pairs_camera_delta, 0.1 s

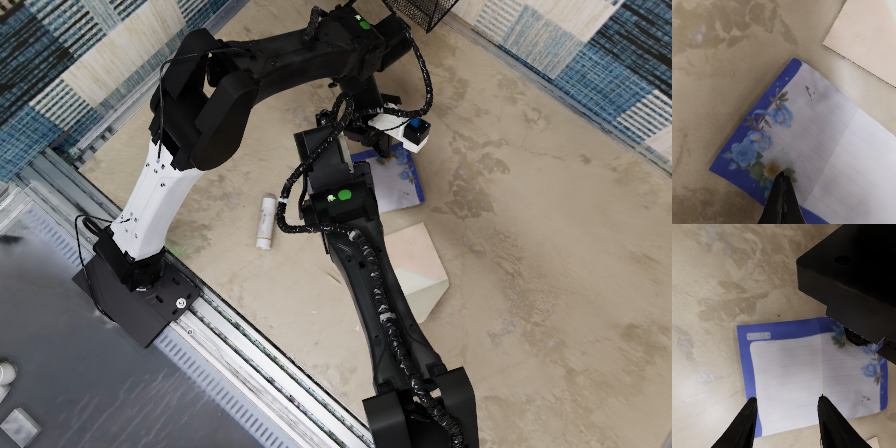R 17 -76 737, 12 -26 96, 97 -17 -17, 45. L 86 -132 783, 36 63 69, -64 70 -30, 0. Camera 771, 1 -22 -98

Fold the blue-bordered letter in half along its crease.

R: position x=-12 y=+8 z=+7 rotation rx=-5.9 ry=+0.4 rz=-1.7 grip=-1 | L: position x=+22 y=-13 z=-15 rotation rx=+0.8 ry=+8.8 rz=+1.6
